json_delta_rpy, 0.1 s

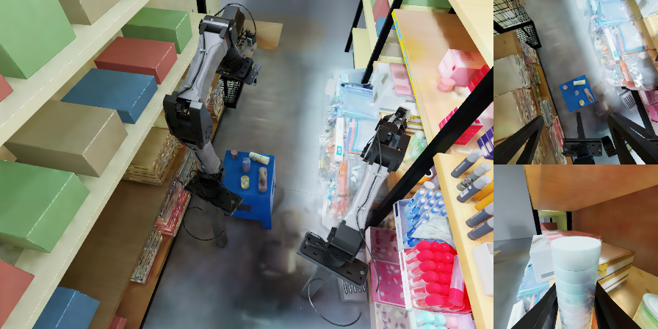R 660 -251 556, 98 -17 10, -17 -99 -1, 45. L 277 273 784, 50 -1 -87, 0 -100 2, 92. Camera -384 -143 1321, 53 31 -79, 52 -85 0

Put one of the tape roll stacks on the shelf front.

{"right": {"position": {"x": 0.8, "y": -0.1, "z": -1.7}, "rotation": {"roll": -0.1, "pitch": 0.5, "yaw": -0.1}, "grip": 0.00}}
